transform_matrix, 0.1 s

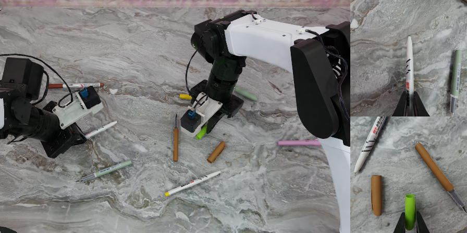R 313 -57 29, -30 21 -93, 59 81 -1, 14. L 273 217 44, 26 -41 -87, -84 -54 0, 9. Camera -111 0 724, 54 2 -84, 2 -100 -1
right matrix: -0.754 0.586 -0.297 0.313 0.549 0.810 0.206 -0.057 0.362 -0.008 -0.932 0.029; gripper: 0.014
left matrix: 0.472 -0.842 0.261 0.273 -0.734 -0.540 -0.413 0.217 0.488 0.004 -0.873 0.044; gripper: 0.009

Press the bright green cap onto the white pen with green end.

right matrix: -0.766 0.591 -0.253 0.316 0.534 0.804 0.263 -0.040 0.359 0.066 -0.931 0.087; gripper: 0.000
left matrix: 0.553 -0.809 0.201 0.262 -0.680 -0.577 -0.452 0.209 0.482 0.113 -0.869 0.081; gripper: 0.000
